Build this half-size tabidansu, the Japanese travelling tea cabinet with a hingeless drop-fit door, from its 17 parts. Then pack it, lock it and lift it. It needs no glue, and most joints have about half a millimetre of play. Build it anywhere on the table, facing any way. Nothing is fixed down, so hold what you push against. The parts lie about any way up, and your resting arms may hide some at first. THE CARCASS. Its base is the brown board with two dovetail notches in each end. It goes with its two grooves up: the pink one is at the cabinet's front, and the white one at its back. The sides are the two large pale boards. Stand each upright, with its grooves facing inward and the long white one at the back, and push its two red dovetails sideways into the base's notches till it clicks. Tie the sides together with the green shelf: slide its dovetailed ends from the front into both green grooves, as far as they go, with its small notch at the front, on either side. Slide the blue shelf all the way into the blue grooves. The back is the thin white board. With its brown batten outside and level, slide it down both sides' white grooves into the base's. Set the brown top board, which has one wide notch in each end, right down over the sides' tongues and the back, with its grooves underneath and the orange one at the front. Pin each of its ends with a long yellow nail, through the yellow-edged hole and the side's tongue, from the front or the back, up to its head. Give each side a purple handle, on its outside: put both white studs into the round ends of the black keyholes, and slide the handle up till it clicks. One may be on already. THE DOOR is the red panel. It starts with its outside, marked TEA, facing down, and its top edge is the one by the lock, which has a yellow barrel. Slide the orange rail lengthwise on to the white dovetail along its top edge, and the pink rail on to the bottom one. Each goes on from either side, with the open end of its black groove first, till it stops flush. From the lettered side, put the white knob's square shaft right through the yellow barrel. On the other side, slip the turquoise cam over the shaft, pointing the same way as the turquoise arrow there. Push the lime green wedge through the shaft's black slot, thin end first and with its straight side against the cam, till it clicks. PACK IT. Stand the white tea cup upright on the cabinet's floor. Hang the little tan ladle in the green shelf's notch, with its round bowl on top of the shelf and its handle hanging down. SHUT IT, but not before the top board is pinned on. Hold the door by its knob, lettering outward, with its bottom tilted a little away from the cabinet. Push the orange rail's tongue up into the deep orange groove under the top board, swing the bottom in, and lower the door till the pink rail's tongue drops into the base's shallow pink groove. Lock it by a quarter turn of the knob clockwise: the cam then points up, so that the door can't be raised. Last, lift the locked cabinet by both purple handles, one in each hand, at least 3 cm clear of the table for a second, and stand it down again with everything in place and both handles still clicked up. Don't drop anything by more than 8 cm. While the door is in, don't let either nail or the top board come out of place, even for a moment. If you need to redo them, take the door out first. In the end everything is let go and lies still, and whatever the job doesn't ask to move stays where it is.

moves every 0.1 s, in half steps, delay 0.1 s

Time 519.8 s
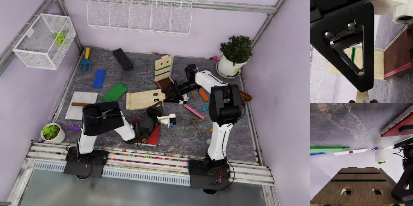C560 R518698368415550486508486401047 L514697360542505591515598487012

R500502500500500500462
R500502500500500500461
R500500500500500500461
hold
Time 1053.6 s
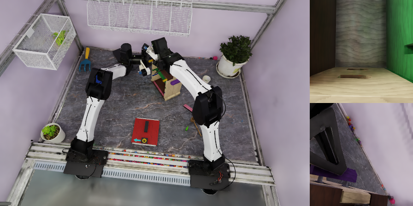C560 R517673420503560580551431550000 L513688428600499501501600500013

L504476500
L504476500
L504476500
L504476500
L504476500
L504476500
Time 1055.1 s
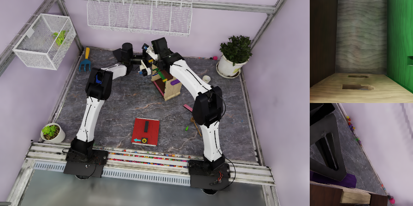C560 R517673420503560580551430550000 L513688427600500501500600498013

R508540485485500494500 L502484500
R510556481481500490500 L502486500
R511568475476498487500 L502486500
R513578470472498485500 L502488500
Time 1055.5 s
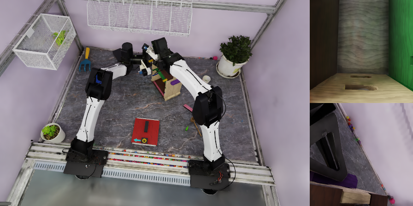C560 R517673420503560580551430550000 L513687427600500501500600498013

R513580470472498485500 L502488500
R515588468470498483500 L502490500
R516594466466498484500 L502490500
R516600464464498482500 L502492500
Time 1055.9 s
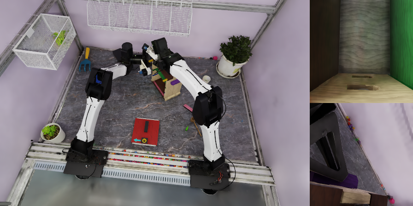C560 R517673420503560580551430550000 L513686427600500501500600499013

R516604462464498480500 L502494500
R517610458462498480500
R519616458459498478500
R521620457457498479500
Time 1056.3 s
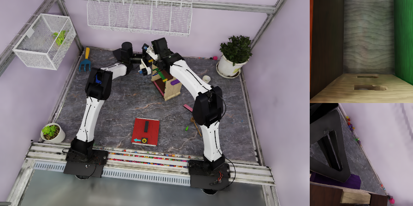C560 R517673420503560580551430550000 L513685427600499501501600500013

R519618458457498479500
R519618456457498479500
R519618456457498479500
R519618456457498479500
R519618456457498479500
R519618456457498479500
R519618456457498479500
R519618456457498479500
R519618456457498479500 L500500500
R519618456457498479500 L500498502
R519618456457498479500
R519618456457498479500 L500496502
R519618456457498479500 L498492502
R519618456457498479500 L498492504
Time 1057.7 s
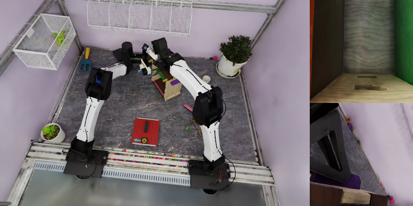C560 R517673420503560580551430550000 L513685427600499500501600500013

R519618456457498479500 L498492504
R519618456457498479500 L498490502
R519618456457498479500 L498492502
R519618456457498479500 L498492502
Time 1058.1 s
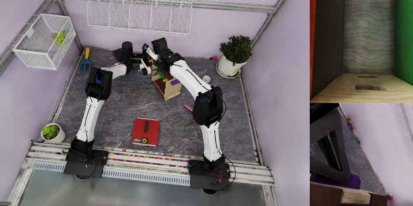C560 R517673420503560580551430550000 L514685427600500500500600499013

R519618456457498479500 L498492502
R519618456457498479500 L498492502
R519618456457498479500 L498492502
R519618456457498479500 L498492502
R519618456457498479500 L498492502
R519618456457498479500 L498492502
R519618456457498479500 L494494505
R519618456457498479500 L491496505
R519618456457498479500 L491496505
R519618456457498479500 L491496505
R519618458457498479500 L491496505
R519618458457498479500 L491496505
R519618456457498479500 L491496505
R519618456457498479500 L491496505
R519618456457498479500 L492496505
R519618456457498479500 L492496505
R519618456457498479500 L492496505504500500530
R519618456457498479500 L492496505504500500530
R519618456457498479500 L492500505502498500523
R519618458457498479500 L492526505492496503500
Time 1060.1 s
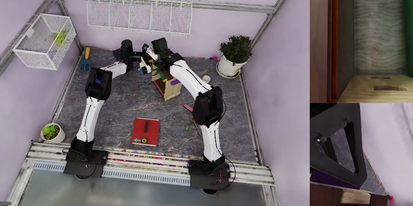C560 R517673420503560580551430550000 L514681427600498498502600503042

R519618458457498479500 L492526505492496503500
R519618456457498479500 L492524505494496503500
R517618456457498479500 L494524505494496503500
R519618456457498479500 L496524502492496503500
R519618458457498479500 L498524502492496503500
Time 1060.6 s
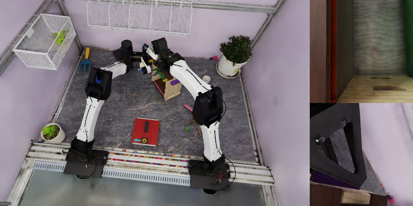C560 R517673420503560580551430550000 L514681426600498498502600504042

R519618458457498479500 L498524504492498503500
R519618456457498479500 L498522504492498503500
R519618456457498479500 L500522504492498503500
R519618456457498479500 L500522504492498503500
R519618456457498479500 L500522502492500503500
R519618456457498479500 L500520502492500503500
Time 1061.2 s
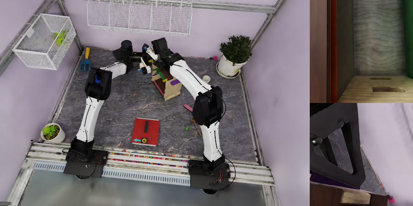C560 R517673420503560580551430550000 L514682426600498499502600504042

R519618456457498479500 L500518502494500503500
R519618458457498479500 L500516502
R519618456457498479500 L500514502
R519618456457498479500 L500512502
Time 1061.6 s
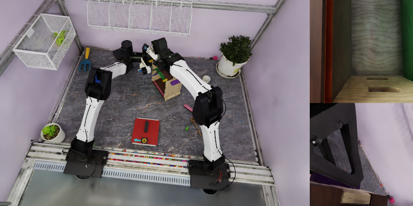C560 R517673420503560580551430550000 L514682426600499499501600502042

R517618456457498479500 L500510502
R519618456457498479500 L500510502
R519618458457498479500 L500510502
R519618458457498479500 L500510502
R519618456457498479500 L500508502
R519618456457498479500 L500508502
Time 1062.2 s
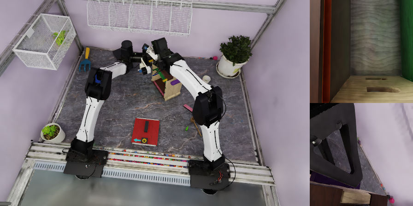C560 R517673420503560580551430550000 L514683426600499499501600502042

R519618456457498479500 L500506502
R519618456457498479500
R519618456457498479500
R519618456457498479500 L500494500
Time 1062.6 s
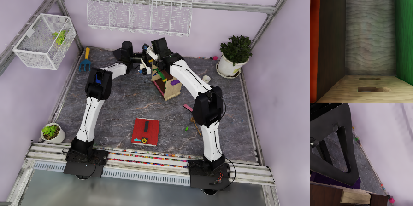C560 R517673420503560580551430550000 L514685426600500499500600501042

R519618456457498479500 L500494500
R519618456457498479500 L500494500
R518608460462498480500 L492494497
R516600464464498482500 L481494494502502498500
R515590468468498483500 L473494491502504498500
R513582472472498485500 L467494490502506498500
R511572475474498487500 L463492490498506498500
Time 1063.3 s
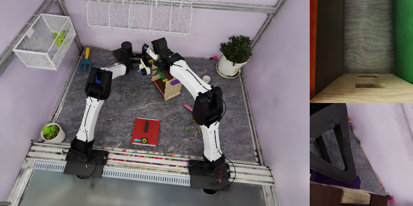C560 R517673420503560580551430550000 L512685426600499499501600501042

R509566477477498489500 L463488490496504498500
R508556479479498488500 L456490499488496499500
R506548481481498490500 L449490508482488500500
R506538485485500492500 L447482512476482499500
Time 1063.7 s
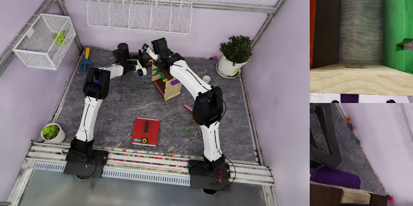C560 R517673420503560580551430550000 L507689427600500500500600496042

R505526489489500493500 L449470516473478497500
R503512494494500497500 L450460520471472495533
R502498500498500498500 L446456524467468496533
R505494493496502498500 L442460525463464494517
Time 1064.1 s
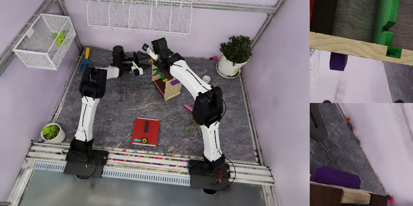C560 R517673420503560580551430550000 L499693429599502510500598479066

R507492489494502499500 L438464525461462494500
R508474479492504503500 L436468523461462492500
R509458469493504509500 L438470521463462490500
R532444464496510517500 L438472517465462490500
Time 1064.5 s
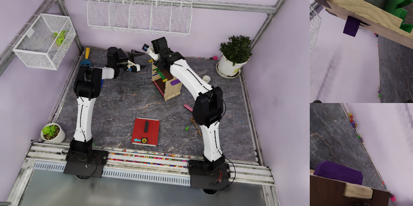C560 R517673418503563578551432553000 L490694433596505527507591459075

R556432461500514520500 L439472515467464490500
R553428466504512520500 L453464511477472491500
R564420477510516517500 L451464510477470489500
R563412491518516514500 L444470506475468489500
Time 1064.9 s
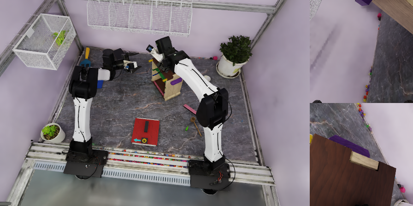C560 R523673412503570572556440557000 L482696435590509542517582445075

R546412497521514512500 L434476501470464487500
R530412503523510511500 L426476504470460485500
R515412508525508511500 L424476501470458483500
R507412509527506511500 L425478498470458483500
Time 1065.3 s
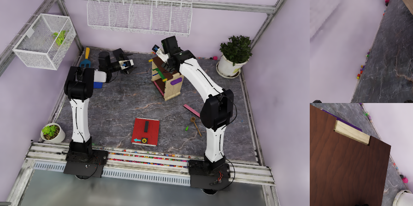C560 R528673410505572569559442556000 L473699435583515554530570435075

R507410509527506509500 L425478494472458483500
R507410509527504509500 L425478494474458483500
R505414511525504509500 L422480489476456481500
R506426513523504507500 L422484487476456481500
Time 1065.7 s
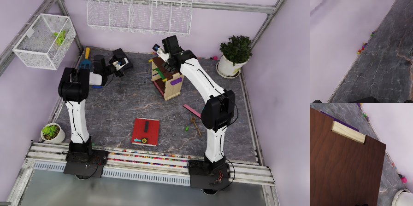C560 R529670409504570571560442555000 L462702434571522567548555431075

R504448516519504506500 L421488481476456481500
R502472516512504503500 L419484481480454480500
R501490510 L419484475479454478500
R499498506 L418486473481454478500
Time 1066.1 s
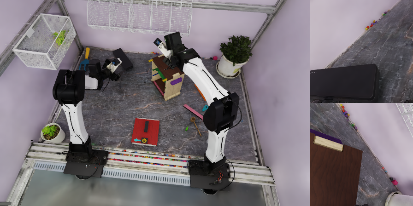C560 R529662411503564577563439548000 L451707430557530576565539436075

R498504502 L420488469483452478500
R498506502 L420488467484452480500
R498508500 L419488463486452479500
R498508500 L419486463488450479500
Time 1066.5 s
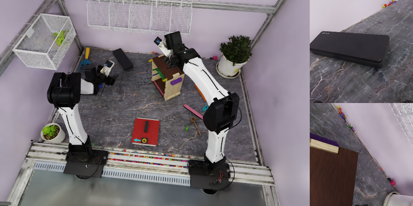C560 R529661411504563578563438547000 L440712424542538583582524448075

R498508500 L418492455490450479500
R498508500 L420496451490450479500
R498508500 L422496448492450479500
R498508500 L428488452496452480500
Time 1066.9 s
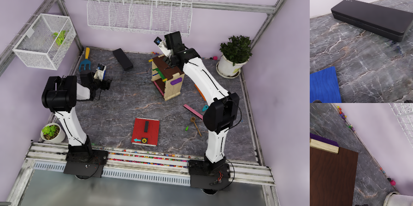C560 R529661411504563578563438547000 L428717416525546585593512466075

R498508500 L446478466500462486500
R498508500 L454476471503468490500
R498508500 L463476474505474491500
R498508500 L464482470505478491500
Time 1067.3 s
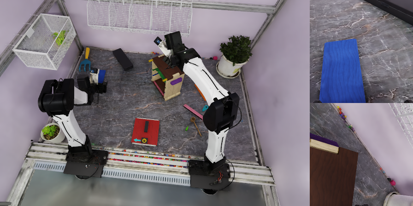C560 R529661411504563578563438547000 L421719410512550586599504483075

R498508500 L469482473505480493500
R500508500 L478476484508486495500
R500506500 L483470490510490497500
R500506500 L485470490510490499500
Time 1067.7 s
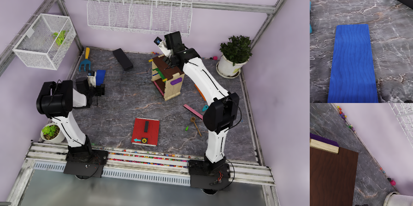C560 R529661411504563578563438547000 L417721405507553585600501491075

R498506500 L484474484508492499500
R500504500 L486476483508492499500
L486476483508492497500
L486476485508492497500
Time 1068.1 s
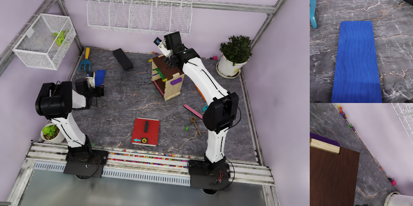C560 R529662411504563577563438547000 L416721403506553584600500493075

L489474491510494499500
L492474497510496499500
L494472499510496501500
L494472499510496501500
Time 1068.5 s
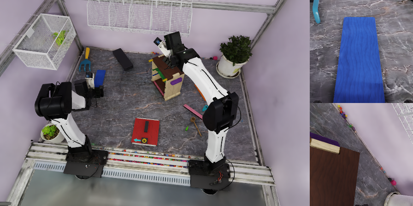C560 R529662411504563577563438547000 L416722402505554584600499495075

L494472499510496501500
L494474501510498501500
L496480504508498499500
L496490502
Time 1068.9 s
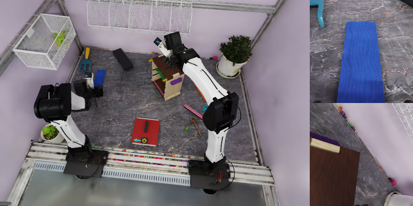C560 R529662411504563577563438548000 L415719402503551586600499496075

hold
hold
hold
hold
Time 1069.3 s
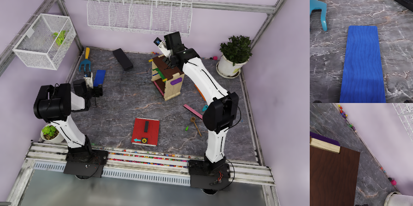C560 R529662411504563577563438548000 L415718402503550586600499497075

L505506511
L509512523500502500500
L508518533
L507526542
L507528544
L509528545
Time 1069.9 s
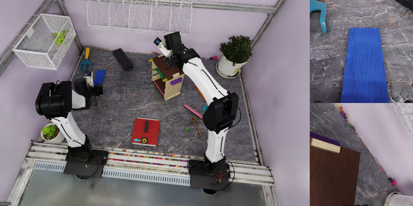C560 R529662411504564577563438548000 L414720405503550587600499497075

L511526543
L512524539
L512522531
L511518523
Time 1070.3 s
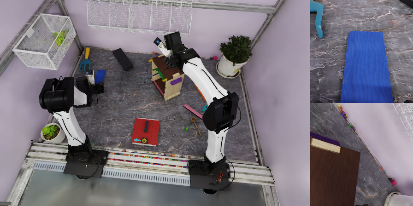C560 R529662411504564577563438548000 L414723411503550587600499498075

L510518521
L510518521
L511522525
L513524525
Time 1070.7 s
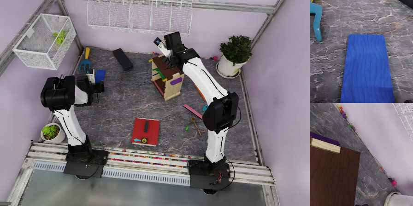C560 R529662411504564577563438548000 L414724413502549587600499498075

L512522521
L512520515
L511516511
L511516509
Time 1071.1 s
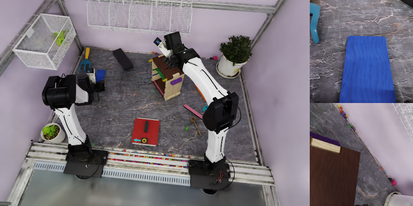C560 R529662411504564577563438548000 L414725415502549587600499498075

L511516509
L511516509
L511514507
L506508503
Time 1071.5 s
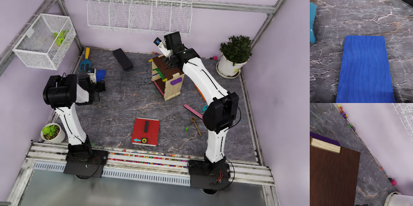C560 R529662411504564577563438548000 L415726416503550587600499497075

L502504500
L500504498
L500504498
L500504498
L500504498
L500504498
L500504498
L500504498
L500504498
L500504498
hold
L500504498
L500504498
L500504498
L500504498
L500504498
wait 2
L500504498498500500460
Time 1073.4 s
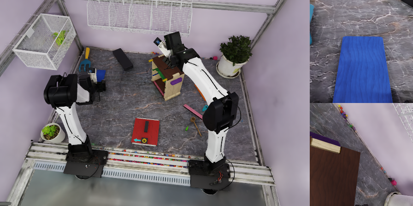C560 R529662411504564577563438548000 L415726416503549587600499497075

L500502498498502500460
L502502498498502500460
L502502498498502500460
L504502498498502500460
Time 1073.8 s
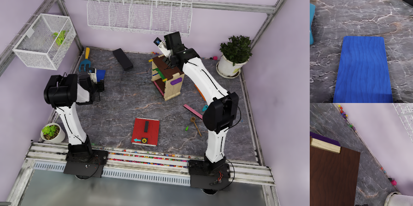C560 R529662411504564577563438548000 L415726416502549587600500497057

L502502498
L502502498
L502504498
L502502498
L504502498
L502502498
L502502498
L502504498
L502502498
L502502496
L502502498
L502502498
L502502498
L502502496
L502502498
L502502496
L502502498
L500502498
L500502498
L500502498
L502502498
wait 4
R480492502501500512532 L508480495502504498490
R462484506505502524532 L515458492504506498490
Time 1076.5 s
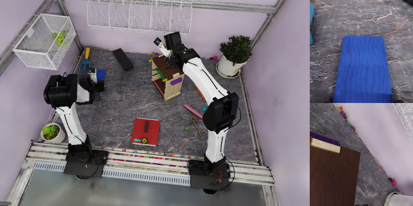C560 R529662411504564577563439548005 L415726416503550587600500497057

R441480511508502537521 L533436488513514492490
R427482514509504547500 L545416491527518491490
R431494514506502540500 L539414504533514492490
R425494512507502542500 L545396507541516491490
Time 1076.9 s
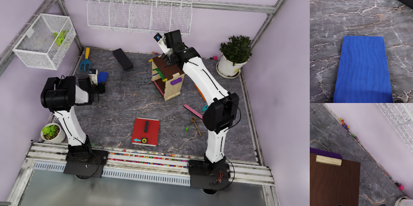C560 R525658412497561579572447544031 L420725411511554584599495490057

R425494514509502543500 L547376509549516490490
R431494514509502541500 L545370509553514490490
R431496514509502541500 L549362507557514488490
R435502509507502542500 L551360502557516486490
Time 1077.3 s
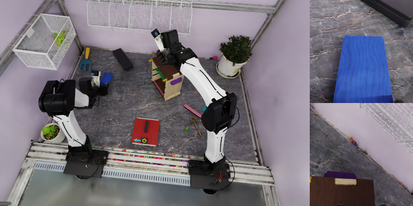C560 R517655413487556582581459541031 L428719406522548585598492479057

R436506507505502542500 L550362496555516486490
R436504505505500542500 L552356494557516486490
R436496503505500546500 L555354490559518485490
R440492501507500544500 L553360488557516486490
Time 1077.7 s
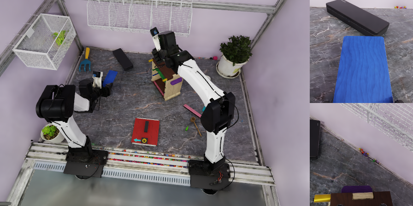C560 R511655414479551584588473539031 L436711401533537587594489469057

R439488497505498546500 L553360486557518486490
R439482493507498547500 L552358482557518484490
R443474490509498547500 L550360482555516484490
R444470486509496547500 L552358476555516484490
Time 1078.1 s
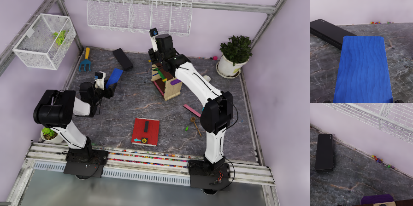C560 R504657414471546584592489537031 L445702396544525586590488457057

R446458482510496551500 L553358474555516484490
R450448482512496549500 L547366473553516484490
R449444474512494555500 L545370473553514484490
R444448468511492559500 L545374471551514484490
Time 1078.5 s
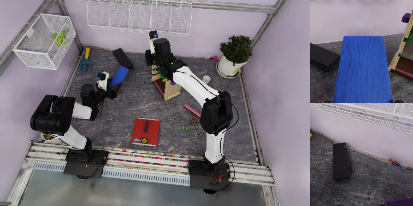C560 R498658413463539584593506537031 L454692390555513583584490446057

R443456462507490564500 L541382473547512485490
R441456460507490566500 L536388476545508487490
R444458454506488568500 L519402486539502488490
R448456451506486568500 L505416493535498488490
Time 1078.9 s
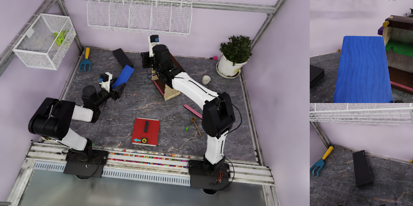C560 R492658408453529583588528539031 L462686386562505578578493438057

R452456445506484568500 L494422503531494488490
R455454443506484568500 L492426503531494488490
R459458438504482568500 L492426503529494489490
R460462434501480566500 L492426503529494489490
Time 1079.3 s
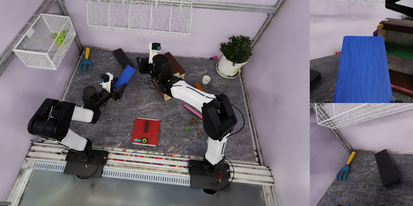C560 R487661402443518580575552542031 L463685385563503578578493437057

R468466433501478564500 L492430503527494489490
R472468431501478562500 L494438503525496491490
R478474432500480554500 L494450503521496494490
R481478438501482546500 L496460502517498494490
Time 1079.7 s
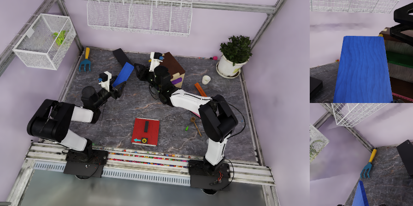C560 R483665394435506575556570543031 L462680385562497578578495438057

R486476447502486538500 L498470502514498496490
R489478459503488530500 L500480502510500497490
R492484469504492522500 L500490502
R493490473504494516500
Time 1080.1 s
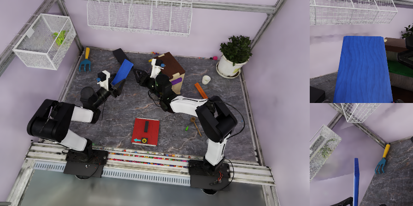C560 R482667388431498572544579543031 L462676385561490579579497438057

R491498475503494512500 L500504502
R489502477501494508500 L502506502
R490506479501494508500 L502508504
R490512479501494506500 L500508502
